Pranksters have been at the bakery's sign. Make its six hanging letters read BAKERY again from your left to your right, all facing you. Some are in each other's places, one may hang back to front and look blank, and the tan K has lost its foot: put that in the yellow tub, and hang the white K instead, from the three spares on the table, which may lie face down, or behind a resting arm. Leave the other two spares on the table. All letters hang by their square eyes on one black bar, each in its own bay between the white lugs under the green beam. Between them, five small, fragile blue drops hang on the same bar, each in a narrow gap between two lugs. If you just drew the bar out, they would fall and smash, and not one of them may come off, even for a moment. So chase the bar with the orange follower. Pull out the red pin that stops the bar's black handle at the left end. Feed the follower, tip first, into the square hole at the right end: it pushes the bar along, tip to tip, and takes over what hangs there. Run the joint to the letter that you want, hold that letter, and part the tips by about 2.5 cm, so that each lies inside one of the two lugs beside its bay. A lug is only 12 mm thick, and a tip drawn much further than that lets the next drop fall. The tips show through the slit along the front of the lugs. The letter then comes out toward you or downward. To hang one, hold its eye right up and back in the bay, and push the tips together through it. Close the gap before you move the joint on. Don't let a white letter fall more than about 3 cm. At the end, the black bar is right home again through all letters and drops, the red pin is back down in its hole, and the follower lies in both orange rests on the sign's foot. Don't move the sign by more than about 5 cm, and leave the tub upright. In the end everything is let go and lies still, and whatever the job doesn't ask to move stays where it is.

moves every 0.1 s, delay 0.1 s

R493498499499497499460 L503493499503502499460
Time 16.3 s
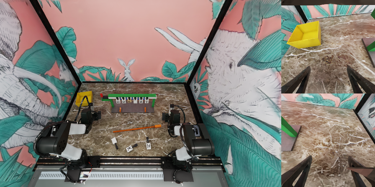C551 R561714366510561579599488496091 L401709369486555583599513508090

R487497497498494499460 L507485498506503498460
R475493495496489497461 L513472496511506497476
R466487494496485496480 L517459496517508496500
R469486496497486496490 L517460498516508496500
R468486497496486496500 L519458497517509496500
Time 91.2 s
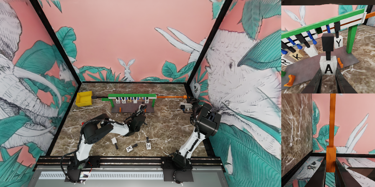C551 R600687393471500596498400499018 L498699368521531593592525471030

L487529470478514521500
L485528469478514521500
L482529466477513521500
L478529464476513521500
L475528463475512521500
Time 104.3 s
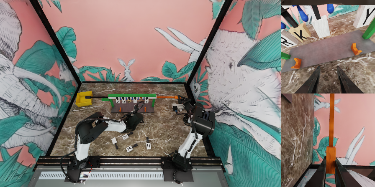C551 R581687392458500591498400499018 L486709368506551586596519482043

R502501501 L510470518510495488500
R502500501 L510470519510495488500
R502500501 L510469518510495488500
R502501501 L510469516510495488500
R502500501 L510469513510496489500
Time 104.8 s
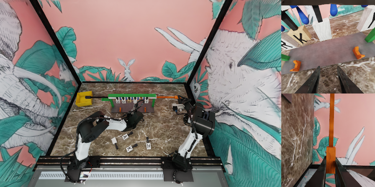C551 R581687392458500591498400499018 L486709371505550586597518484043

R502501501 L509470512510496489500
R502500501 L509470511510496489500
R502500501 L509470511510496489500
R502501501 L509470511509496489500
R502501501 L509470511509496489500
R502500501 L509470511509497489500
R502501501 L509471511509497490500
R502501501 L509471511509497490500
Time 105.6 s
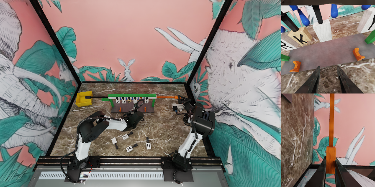C551 R581687392458500591498400499018 L486709371505550587597518485043

R502501501 L509471511509497490500
R502500501 L509471511509497490500
R502501501 L509471511509497490500
R502500501 L508473510509497490500
R502501501 L506477507507497492500
R502501501 L504483505505498494500
R502501501 L503486503504499495500
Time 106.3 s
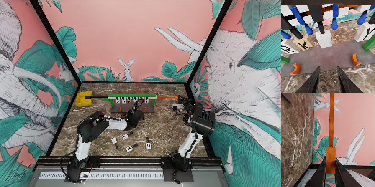C551 R581687392458500591498400499018 L487705373505545589598514488043

R502501501 L503487503503499495500
R502500501 L503488502503500495500
R502501501 L503488502503500496500
R502500501 L503488502503500496500
R502500501 L502489502503500496500
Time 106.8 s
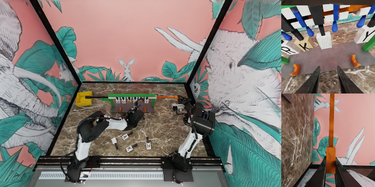C551 R581687392458500591498400499018 L487705374505544589598513488043

R502500501 L502489502503500496500
R502500501 L502490501502500497500
R502500501 L502490501502500497500
R502501501 L502490501502500497500
R502500501 L502490501502500497500
L502490501502500497500
L502490501502500497500
L502491501502500497500
L502491501502500497500
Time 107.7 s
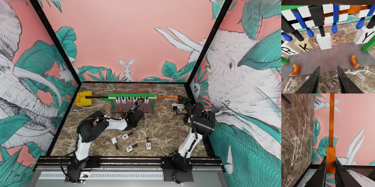C551 R581687392458500591498400499018 L488704374505544590599512488043

L501491501502500497500
L501492500
L501492500
L500493500
L500493500
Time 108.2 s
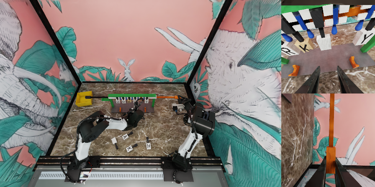C551 R581687392458500591498400499018 L488704374506543590599511488043

L500493500
L500493500
L500493500
L500495500
L500498499
hold
L499502499
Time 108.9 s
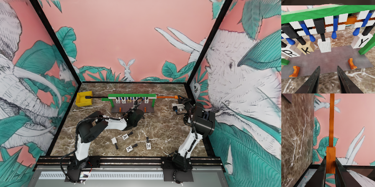C551 R581687392458500591498400499018 L488702374507542591599510488043

L499503499
L499502499
L499502499
L499502499
L499503499
L499502499
L499502499
L499503499
L499502499
L499502499
L499502499
L499502499
L499502499
R503500500 L499499504500498500500
R505500501 L498496509501496498500
R504500501 L498493515502495497500
R502500501 L500490520503494496500
R502500500 L501492521503494497500
L501497519502495498500
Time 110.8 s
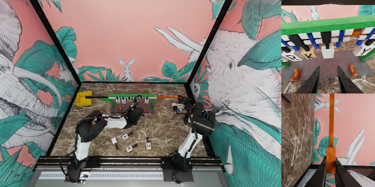C551 R581687392458501591498400500018 L488696379504537593600504494043

R502500500 L501505515500496500500
R502500500 L500512512499498502500
L501515511498499502500
L501515510498500503500
L503514511498500503500
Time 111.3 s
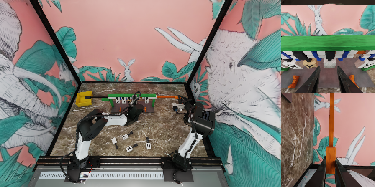C551 R581687392458501591498400500018 L487695384501535594600501499042

L504513511498501502500
L505513510498501502500
L505514507497502503500
L506514505497502503500
L506515503497503503500
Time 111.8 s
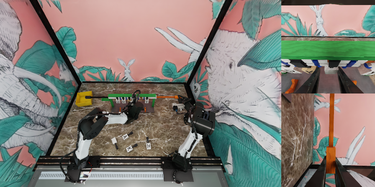C551 R581687393458501591498400500018 L486694386499534594600500500042

L506516502497503504500
L505517502497503504500
L505517501497503504500
L505517501497503504500
L505517501497503503500
L505517501497503503500
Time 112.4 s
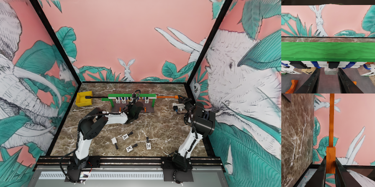C551 R581687393458500591498400500018 L486694387500534594600501500042

L505517501497503503500
L505517501497503503500
L505517502497503503500
L505514501497502503500
L504507501
L503501502
L503501501
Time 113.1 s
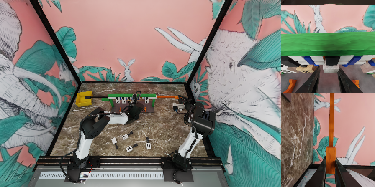C551 R581687393458500591498400500018 L487697387500536593600503499042

L503501501
L503502501
L503502501
L503502501
L503502501
L503502501
L502503500
L501503499
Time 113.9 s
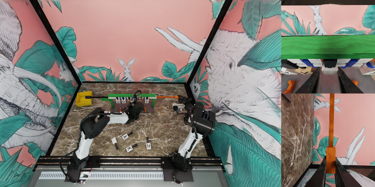C551 R581687393458500591498400500018 L488697387500536593600502499042

L500503499
L500502499
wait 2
L500500500
L499499501500500500500
L500499501500500500495
L500499501500500499495
L500499501500500499494
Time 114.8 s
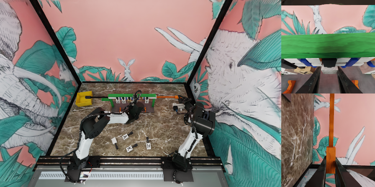C551 R581687393458500591498400499018 L488697387500537593600503498039

L499499501500500500494
L499499501501499500494
L499499500501499500494
L499499500501499500494
L499499500501499500494
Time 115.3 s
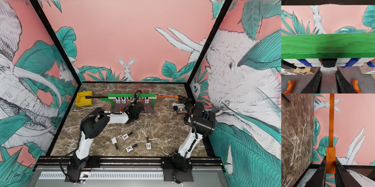C551 R581687393458500591498400499018 L488697387501537593600503498030

L499499500501499500494
L499499500501499500495
L499499500501499500507
hold
hold
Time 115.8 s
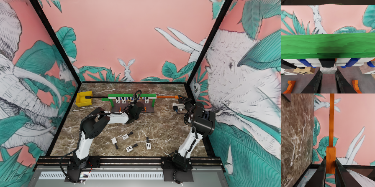C551 R581687393458500591498400499018 L488698387501537593600503498029

hold
hold
R504501500 L500499500
R507501500
R508501500
R509500501
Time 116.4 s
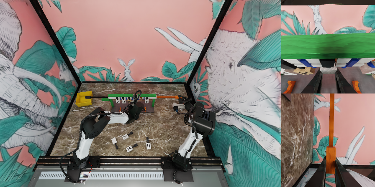C551 R583687392458500591498400499018 L488697387500536593600503498029

R509500502
R511500502
R509500502
R508500502
R507500503
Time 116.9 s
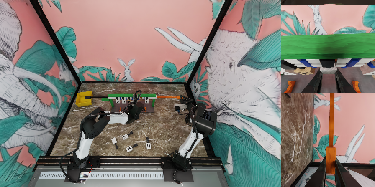C551 R586687392459500591498400499018 L488697387500536593600503499029

R506500503
R504500503
R501500502
R501500502
R501500502
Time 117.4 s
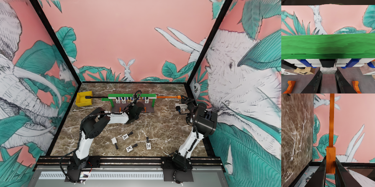C551 R587687392459500591498400499018 L488697387500536593600503499029

R501500502
hold
hold
hold
hold
hold
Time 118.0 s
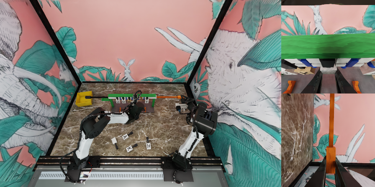C551 R587687393458500591498400499018 L488697387500536593600503499029

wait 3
L500501494499502501500
L500503487498503502500
L500504475497505503500
L498505464496507504500
L493500456496506502500
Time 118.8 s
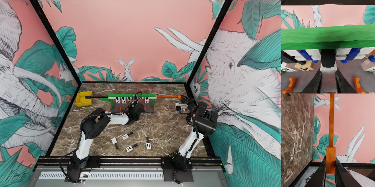C551 R587687393458500591498400499018 L487701382500539592600508496030

L488492456497504500500
L489490470
L479495478499496497500
L469502481498491497500
L458507476496488497500
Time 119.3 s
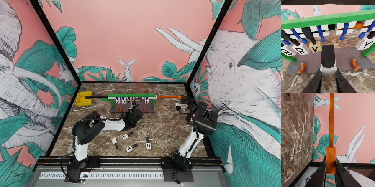C551 R587687393458500591498400499018 L483699372501540591600508495030

L468503482497490497500
L468501481498490497500
L465503480498489497500
L456506474498487498500
L464504479498490498500
